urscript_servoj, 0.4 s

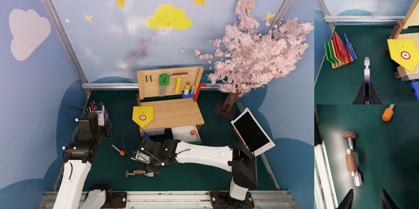R joints 71 104 80 -43 -1 -9, 141 102 116, 12 37 -92, 98 -19 5, 43. L joints -1 49 53 -40 -1 0, 278 305 267, 81 0 -58, 0 -100 0, 7. Camera -124 68 897, 63 -1 -77, -1 -100 1
servoj([1.2413, 1.8210, 1.4031, -0.7448, -0.0138, -0.1576]) # right
rq_move(140) # right
servoj([-0.0169, 0.8582, 0.9280, -0.7016, -0.0191, -0.0071]) # left
rq_move(236) # left

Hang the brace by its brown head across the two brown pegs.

servoj([1.2774, 1.9512, 1.5354, -0.8356, -0.0664, -0.2297]) # right
rq_move(139) # right
servoj([-0.0209, 0.8645, 0.9342, -0.6967, -0.0200, -0.0081]) # left
rq_move(255) # left
